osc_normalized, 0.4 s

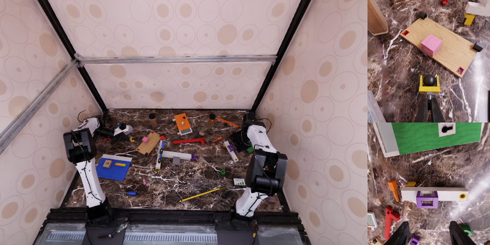R 360 -346 108, 22 11 -97, -88 -41 -25, 52. L 438 312 52, 12 -74 -66, -98 -18 2, 7. Camera -121 -72 885, 64 2 -77, 2 -100 -1

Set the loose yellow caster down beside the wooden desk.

[0.000, 0.000, 0.000, 0.000, 0.000, 0.000, -0.11, 0.003, 0.004, -0.001, 0.000, 0.000, 0.000, 1.00]
